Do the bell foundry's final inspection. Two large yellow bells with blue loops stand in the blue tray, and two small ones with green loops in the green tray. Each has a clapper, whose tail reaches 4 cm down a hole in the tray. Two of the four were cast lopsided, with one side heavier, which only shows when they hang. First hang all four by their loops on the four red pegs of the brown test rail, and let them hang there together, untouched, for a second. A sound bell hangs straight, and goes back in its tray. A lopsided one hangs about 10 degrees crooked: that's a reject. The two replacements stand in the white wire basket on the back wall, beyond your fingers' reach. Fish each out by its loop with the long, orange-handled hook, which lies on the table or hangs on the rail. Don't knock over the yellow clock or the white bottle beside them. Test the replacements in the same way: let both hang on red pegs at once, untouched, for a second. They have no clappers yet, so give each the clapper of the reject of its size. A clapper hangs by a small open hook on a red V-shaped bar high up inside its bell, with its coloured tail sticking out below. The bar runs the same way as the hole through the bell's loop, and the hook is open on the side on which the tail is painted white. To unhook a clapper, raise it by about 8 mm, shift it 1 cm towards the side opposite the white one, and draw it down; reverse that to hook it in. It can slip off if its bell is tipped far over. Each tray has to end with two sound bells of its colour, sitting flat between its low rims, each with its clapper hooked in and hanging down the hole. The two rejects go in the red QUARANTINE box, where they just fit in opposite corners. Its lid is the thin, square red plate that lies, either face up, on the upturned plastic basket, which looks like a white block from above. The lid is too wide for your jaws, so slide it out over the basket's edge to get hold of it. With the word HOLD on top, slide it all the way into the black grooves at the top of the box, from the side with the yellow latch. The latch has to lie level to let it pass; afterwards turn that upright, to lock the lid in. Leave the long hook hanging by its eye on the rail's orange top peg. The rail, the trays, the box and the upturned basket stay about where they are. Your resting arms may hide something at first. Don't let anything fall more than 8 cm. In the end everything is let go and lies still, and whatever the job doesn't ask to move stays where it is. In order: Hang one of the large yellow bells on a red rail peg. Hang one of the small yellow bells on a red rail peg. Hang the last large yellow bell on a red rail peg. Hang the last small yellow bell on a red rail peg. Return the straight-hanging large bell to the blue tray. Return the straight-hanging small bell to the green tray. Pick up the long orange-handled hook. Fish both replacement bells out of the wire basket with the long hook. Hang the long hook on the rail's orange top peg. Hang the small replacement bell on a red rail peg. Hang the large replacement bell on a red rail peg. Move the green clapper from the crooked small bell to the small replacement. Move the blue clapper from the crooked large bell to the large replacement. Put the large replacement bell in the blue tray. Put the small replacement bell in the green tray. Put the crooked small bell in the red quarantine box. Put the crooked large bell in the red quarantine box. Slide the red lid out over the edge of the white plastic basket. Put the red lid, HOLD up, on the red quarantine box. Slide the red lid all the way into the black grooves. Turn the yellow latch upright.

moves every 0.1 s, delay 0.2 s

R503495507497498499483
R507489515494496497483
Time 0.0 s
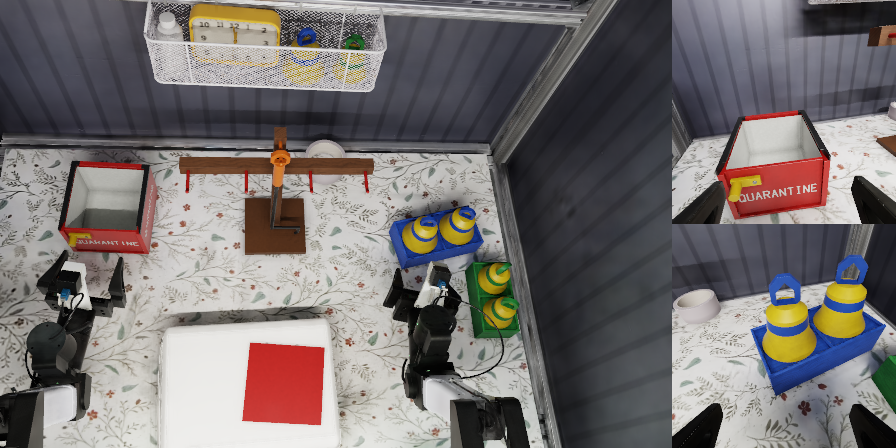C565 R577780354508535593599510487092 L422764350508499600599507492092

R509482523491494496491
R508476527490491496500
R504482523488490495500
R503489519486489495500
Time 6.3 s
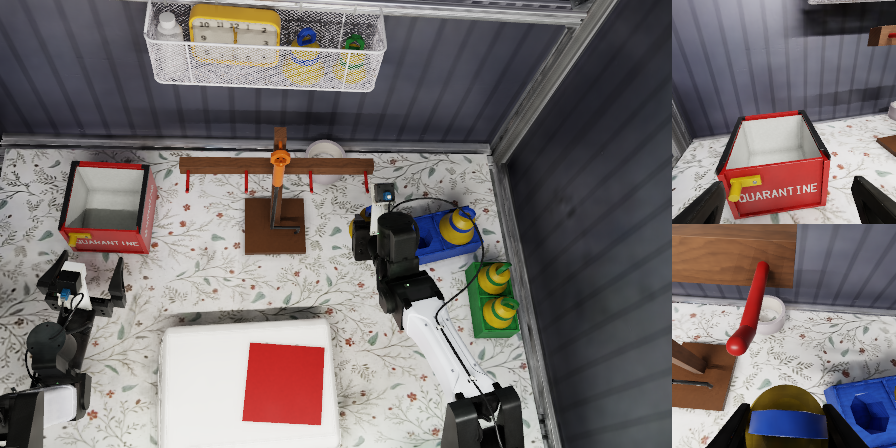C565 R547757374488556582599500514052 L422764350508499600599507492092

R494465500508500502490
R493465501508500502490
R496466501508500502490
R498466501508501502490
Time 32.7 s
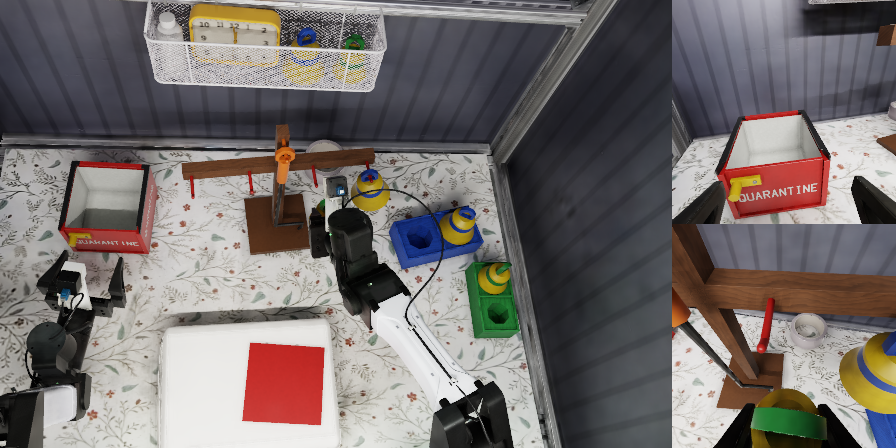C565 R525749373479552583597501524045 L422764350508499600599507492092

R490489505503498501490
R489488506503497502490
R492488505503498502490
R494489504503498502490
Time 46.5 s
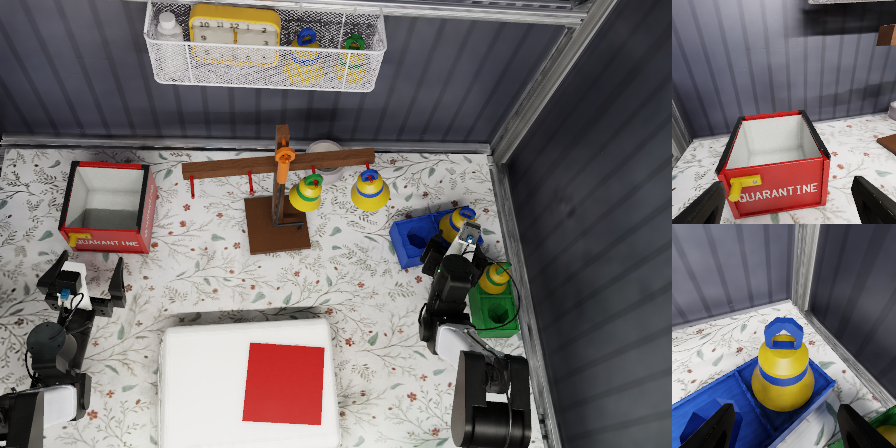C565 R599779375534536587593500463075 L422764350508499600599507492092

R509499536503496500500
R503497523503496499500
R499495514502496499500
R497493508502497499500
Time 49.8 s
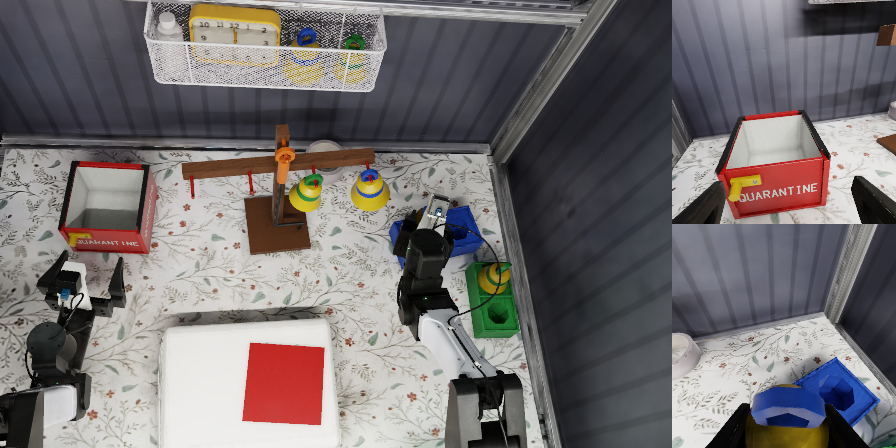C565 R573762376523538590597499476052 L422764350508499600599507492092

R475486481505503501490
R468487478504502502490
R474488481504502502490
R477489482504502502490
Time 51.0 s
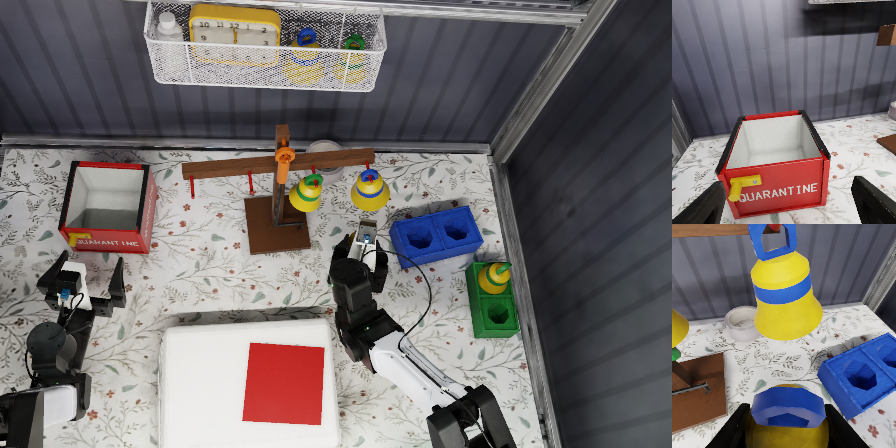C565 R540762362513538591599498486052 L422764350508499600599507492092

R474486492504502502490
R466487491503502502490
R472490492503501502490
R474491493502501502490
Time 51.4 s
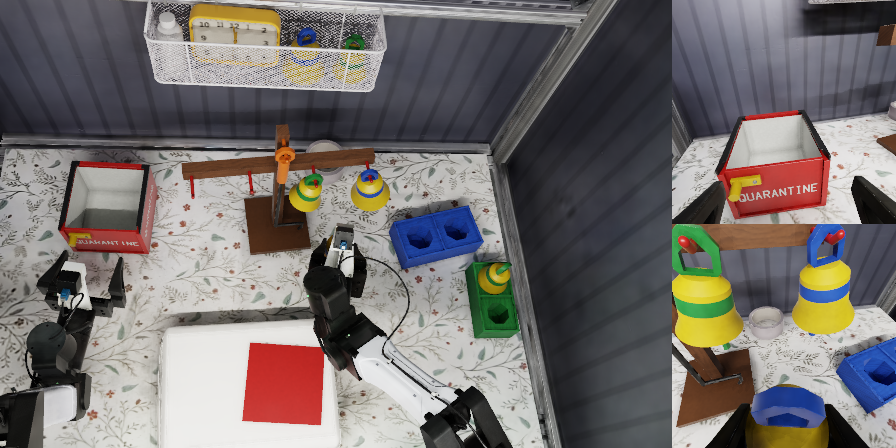C565 R529760360509537593600500490052 L422764350508499600599507492092

R475491493502502501490
R467489493502501501490
R472489493503501501490
R473490493503501501490
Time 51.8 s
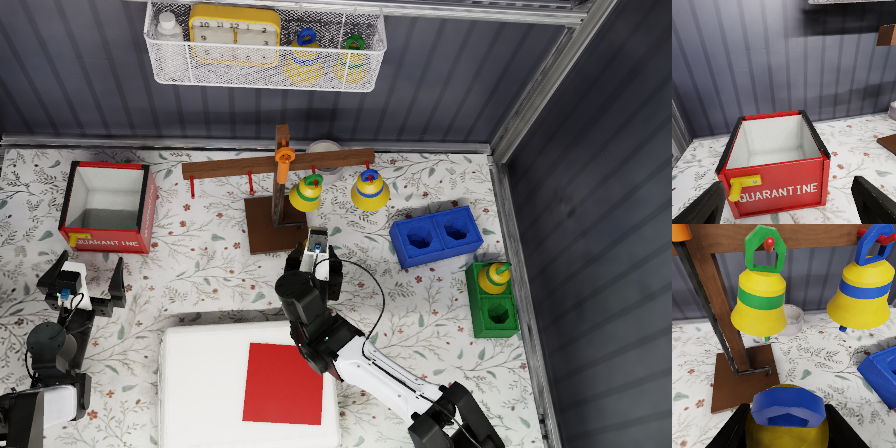C565 R518759357505537593600500494052 L422764350508499600599507492092

R473491495502501501490
R465489494502500501490
R473489494
R474489495502500501490
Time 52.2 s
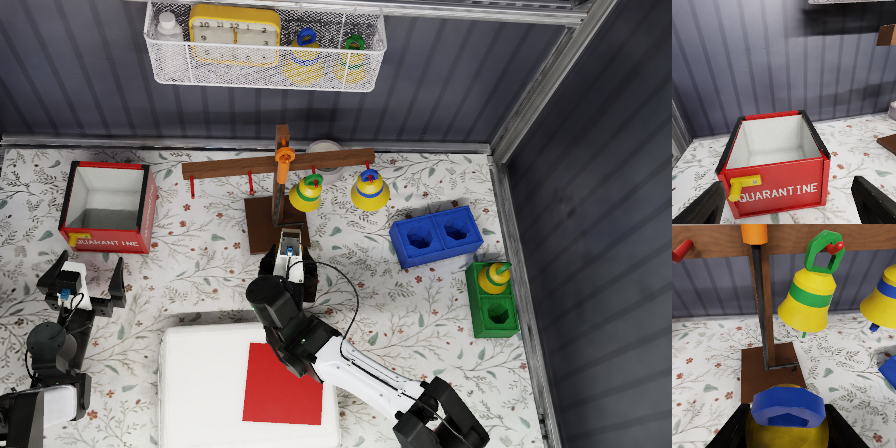C565 R506758356501537593600500499052 L422764350508499600599507492092

R473490497502501501490
R464489498503499501490
R472490496
R473489498502499501490
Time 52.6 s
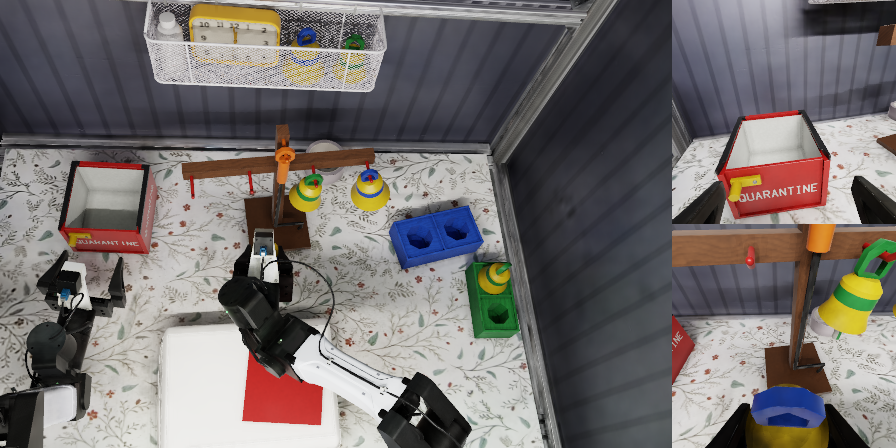C565 R494757355497537593600501503052 L422764350508499600599507492092

R472487502502499500490
R464484505502497501490
R473487501
R476487507501497500490
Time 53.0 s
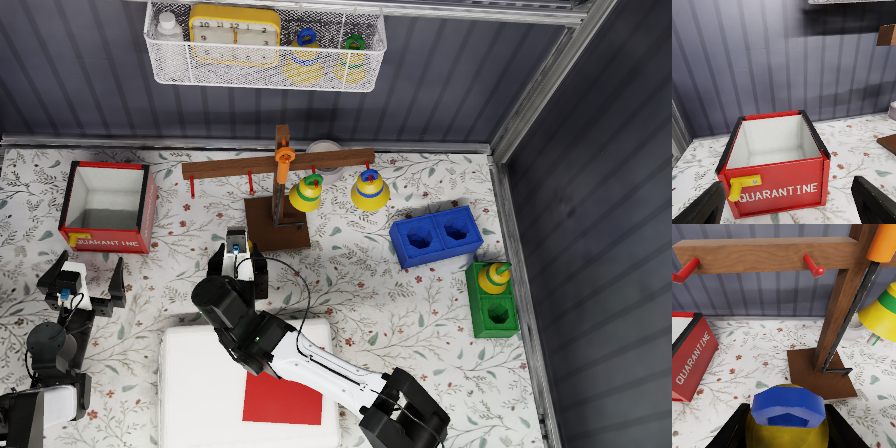C565 R483754356492536593600502508052 L422764350508499600599507492092

R479487513501496499490
R477486517501495499490
R481487515501495499490
R487490511501496499490
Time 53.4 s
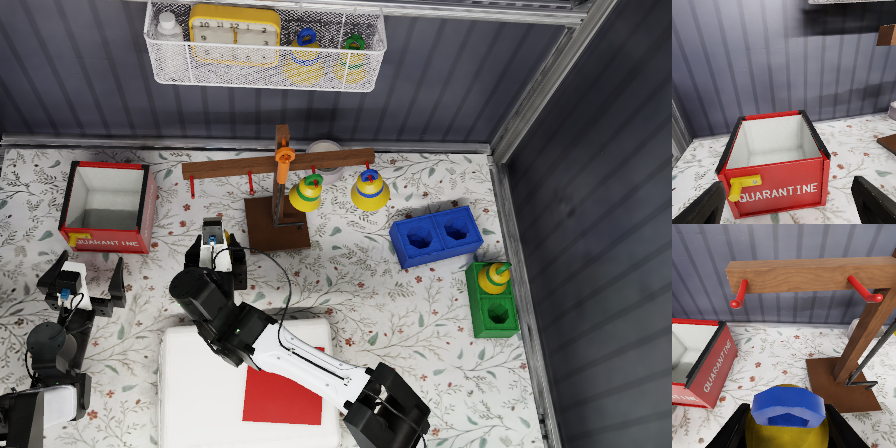C565 R474751359487535593599502513052 L422764350508499600599507492092

R491491510501497499490
R493492509500497500490
R493491509
R494491508501498500490
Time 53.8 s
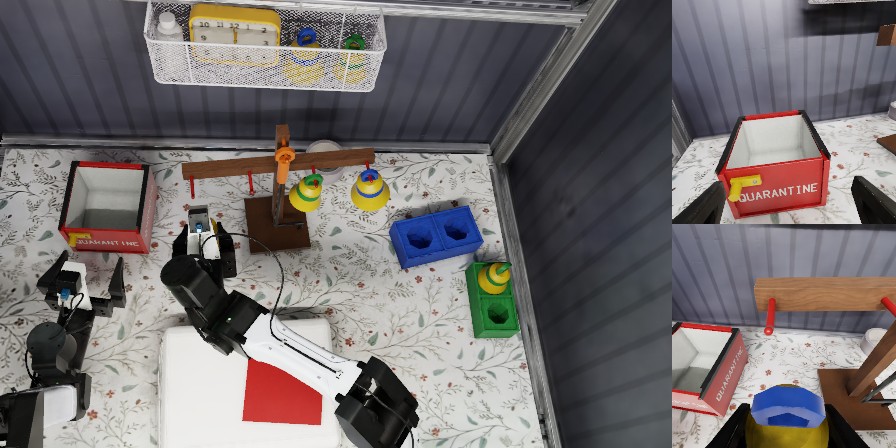C565 R470750362484535592599501517052 L422764350508499600599507492092

R495491508
R495493507501498500490
R495492507
R496492505
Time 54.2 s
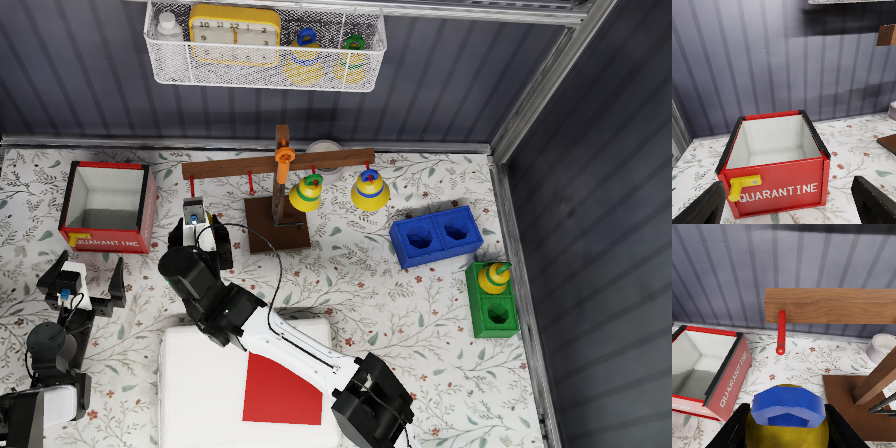C565 R468749365482535592598501519052 L422764350508499600599507492092

R498492503
R499493501
R500494501
R500494501
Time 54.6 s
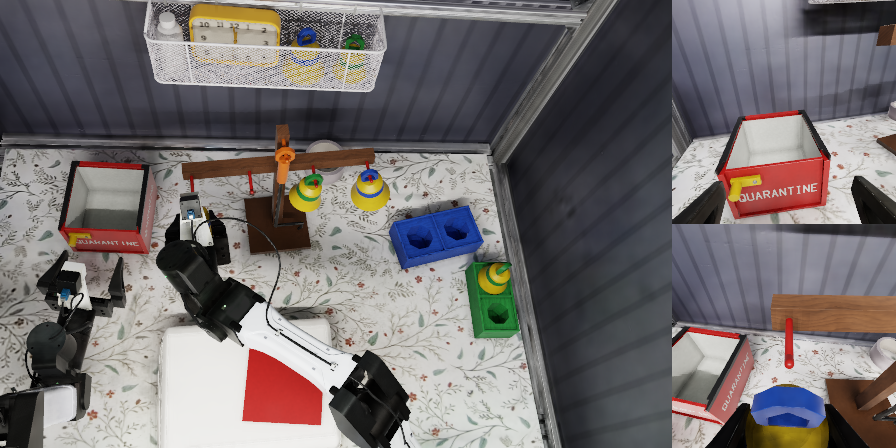C565 R467748366481535592598501520052 L422764350508499600599507492092

R500493501
R500494501
R501495500
R501497500
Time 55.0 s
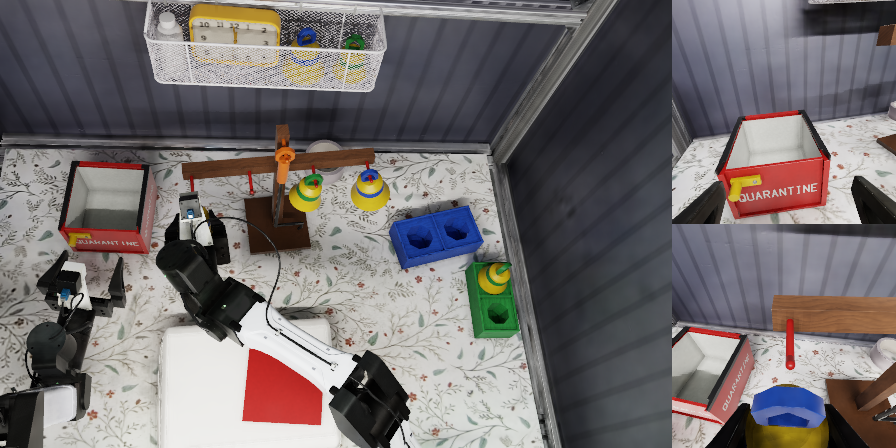C565 R467748366481535592598501520052 L422764350508499600599507492092

R501497500
R501497500
R501497500
R501498500
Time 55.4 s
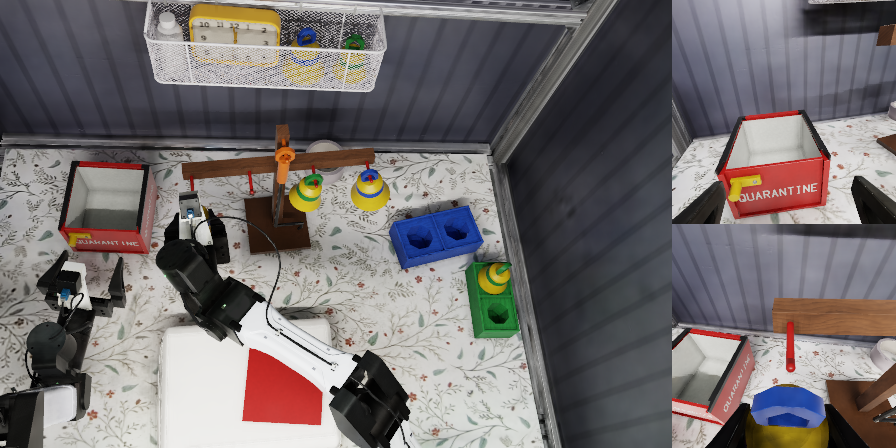C565 R467748366481535592598501520052 L422764350508499600599507492092

R501498500
R501498500
R501498500
R501498500
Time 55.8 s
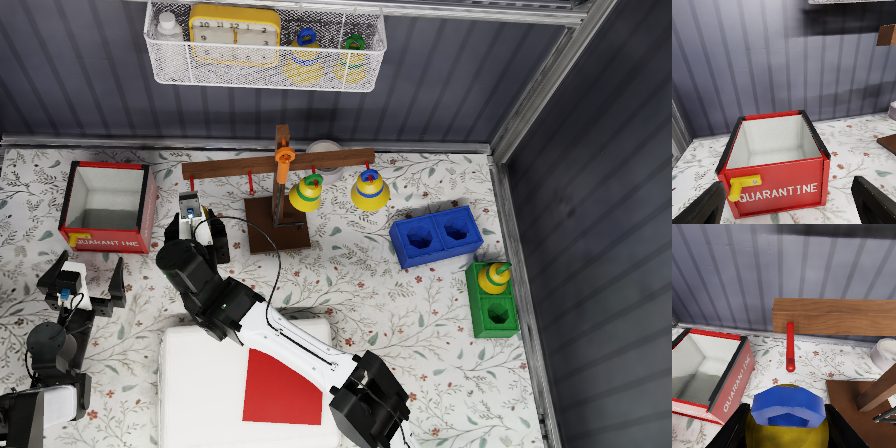C565 R467748366481535592598501520052 L422764350508499600599507492092

R501498500
R501498500
hold
hold
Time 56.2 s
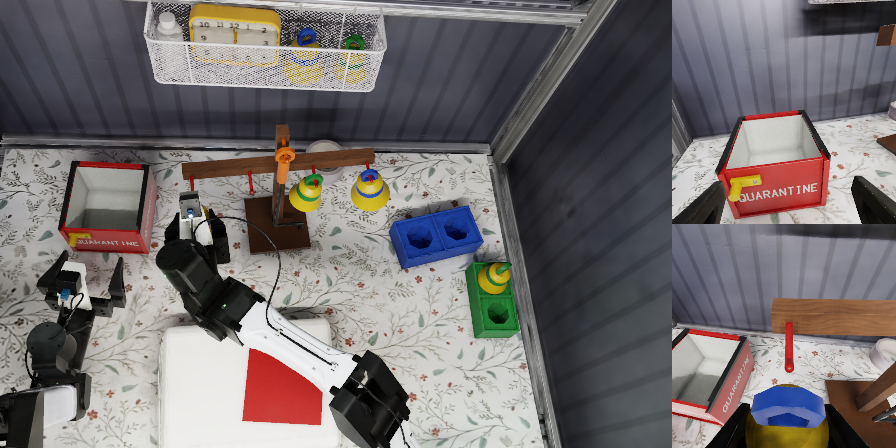C565 R467747366481535592598501520052 L422764350508499600599507492092

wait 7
R500499501500498500490
R500497502
R500497503501497500490
R499497503501497500490
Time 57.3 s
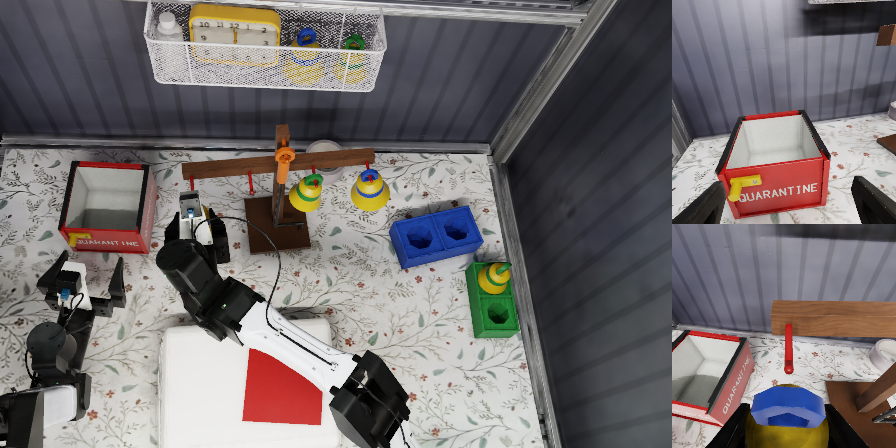C565 R467747367481534592598501520052 L422764350508499600599507492092

R498497501501497500490
R497498499500497500490
R497500498500497500490
R497500498
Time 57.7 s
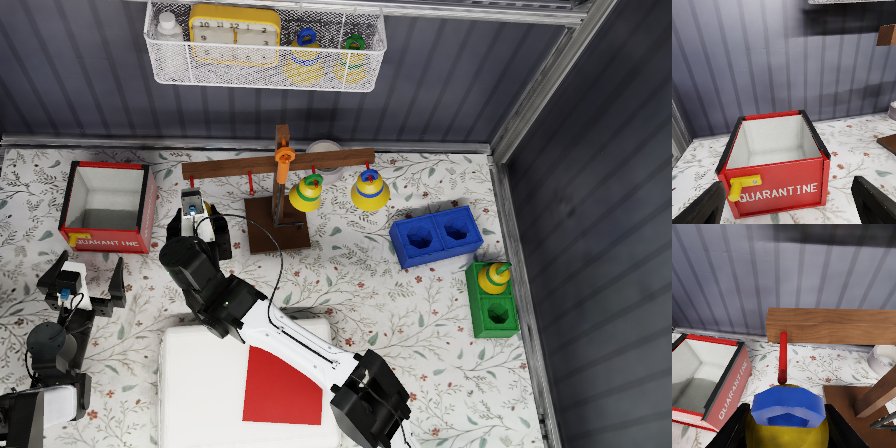C565 R468746368481533593598501520052 L422764350508499600599507492092

R497501498
R498499498
R499498499
R499497499
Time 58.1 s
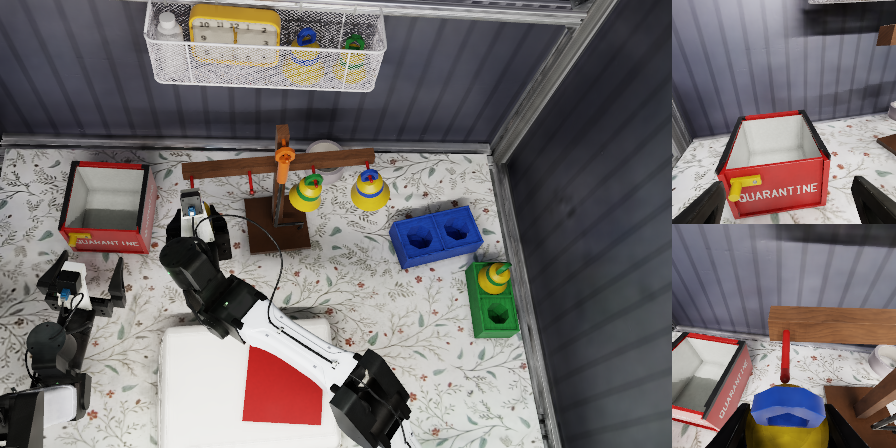C565 R467747368480533592598500521052 L422764350508499600599507492092

R500496499
R500495499
R501496500
R501498500
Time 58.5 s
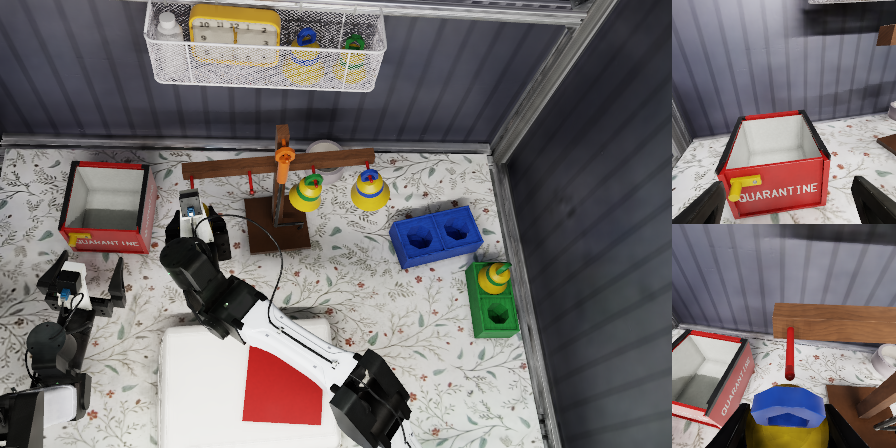C565 R467747367479533592597501522052 L422764350508499600599507492092

hold
hold
hold
R500501503
